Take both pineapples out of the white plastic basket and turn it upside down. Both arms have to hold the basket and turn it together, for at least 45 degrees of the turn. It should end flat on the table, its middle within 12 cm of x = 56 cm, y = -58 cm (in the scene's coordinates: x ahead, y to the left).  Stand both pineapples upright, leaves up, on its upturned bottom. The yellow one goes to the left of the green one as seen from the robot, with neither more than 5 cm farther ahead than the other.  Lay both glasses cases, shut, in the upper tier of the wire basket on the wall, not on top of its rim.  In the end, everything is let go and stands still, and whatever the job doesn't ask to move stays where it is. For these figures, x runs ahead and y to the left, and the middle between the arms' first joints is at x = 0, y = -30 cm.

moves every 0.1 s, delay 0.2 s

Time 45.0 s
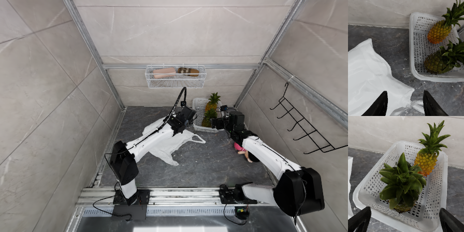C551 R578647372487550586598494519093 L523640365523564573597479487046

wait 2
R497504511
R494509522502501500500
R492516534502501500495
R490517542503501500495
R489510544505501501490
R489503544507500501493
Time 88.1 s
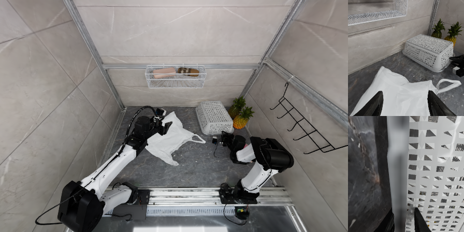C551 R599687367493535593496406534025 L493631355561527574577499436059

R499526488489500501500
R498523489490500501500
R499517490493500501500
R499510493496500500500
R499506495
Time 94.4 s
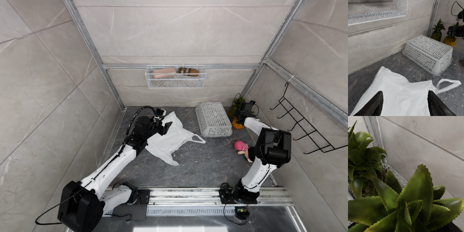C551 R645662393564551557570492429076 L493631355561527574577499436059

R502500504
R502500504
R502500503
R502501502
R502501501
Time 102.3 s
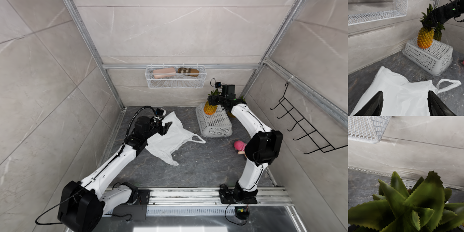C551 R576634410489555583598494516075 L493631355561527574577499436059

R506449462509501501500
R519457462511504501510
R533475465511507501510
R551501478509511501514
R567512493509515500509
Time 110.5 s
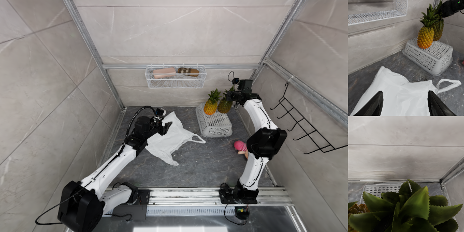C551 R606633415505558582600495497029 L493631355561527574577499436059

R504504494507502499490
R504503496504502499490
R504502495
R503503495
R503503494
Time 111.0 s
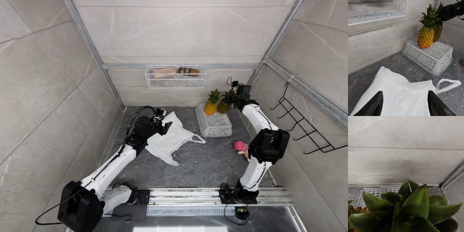C551 R606634415507549587600494496029 L493631355561527574577499436059

R503503494
R503503494
R502503494
R502503494
R502503494
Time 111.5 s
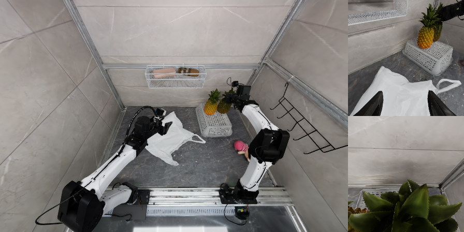C551 R606634415507548587600494496029 L493631355561527574577499436059

R502503494
R502503495
R502503495
R501503496
R501503497
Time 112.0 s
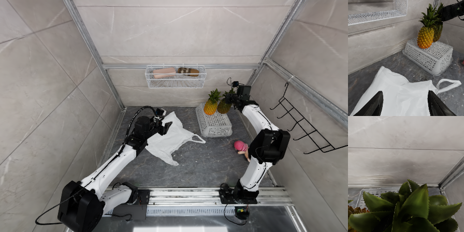C551 R607634415508548587600494495029 L493631355561527574577499436059

R501503498
R500503499
R500503499
R500503500
R500502500
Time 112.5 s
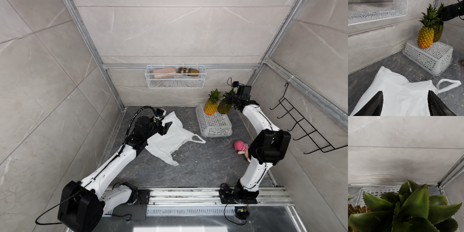C551 R607634414508549587600494494029 L493631355561527574577499436059

R500502500
R500502500
R500502500
R500502500
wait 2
R499493500498499500540
R498484500497499500540
R497474503499499500540
R495456513507499500510
R493453504510499499505
R492456492511499499500
R491456476510499499500
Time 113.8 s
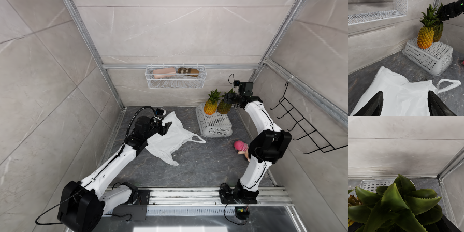C551 R608632411508558581600494495075 L493631355561527574577499436059

R490443464513499499500
R490432455516499499500
R490432450518499499500
R490447446517499499500
R490461445515499499500
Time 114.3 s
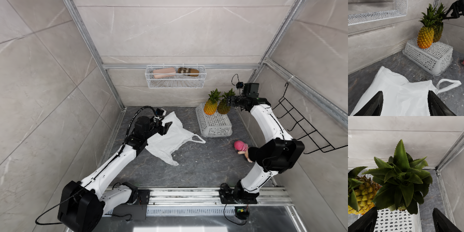C551 R606627395508562578600494495075 L493631355561527574577499436059

R492474457514499499500
R494479470514499499500
R496477491515499499500
R497472506515499499500
R498465515517499499500
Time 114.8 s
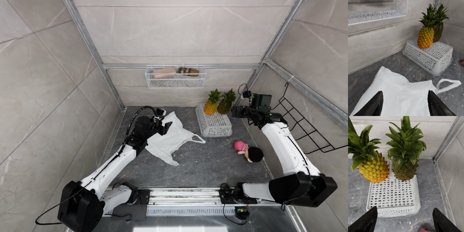C551 R604626370508562578600494495075 L493631355561527574577499436059

R498463517517499499500
R499464516517499499500
R499464516517499499500
R499466515516499499500
R499469513514499499500
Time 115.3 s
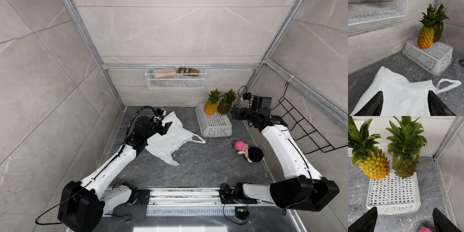C551 R604626369508561579600494495075 L493631355561527574577499436059

R499473510512500499500
R499478508509500499500
R499484506507500499500
R500489504504500500500
R500493503
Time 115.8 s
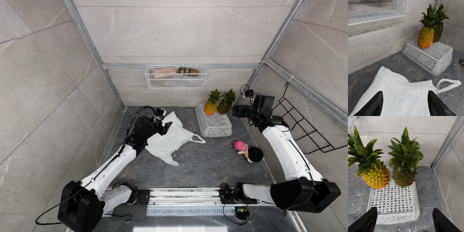C551 R604621372508553585600494494075 L493631355561527574577499436059

R500496501
hold
R500503500
R500504500
R500504500
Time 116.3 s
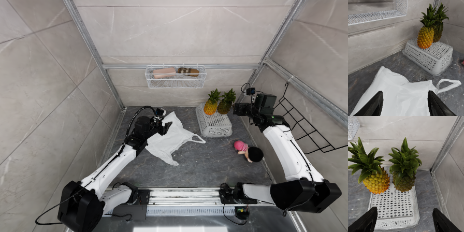C551 R604617373508549587600494494075 L493631355561527574577499436059

R500504500
R500504500
R500504500
R500504500
R500504500
R500504500
R500504500
R500503500
R500503500
R499503500
R500502500
R500502500
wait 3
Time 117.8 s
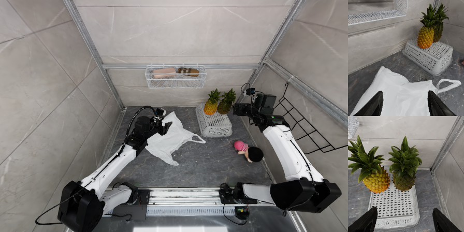C551 R604618373508550586600494494075 L493631355561527574577499436059

hold
hold
hold
hold
hold
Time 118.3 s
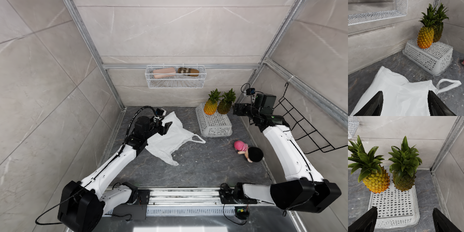C551 R604618373508550586600494494075 L493631355561527574577499436059

done
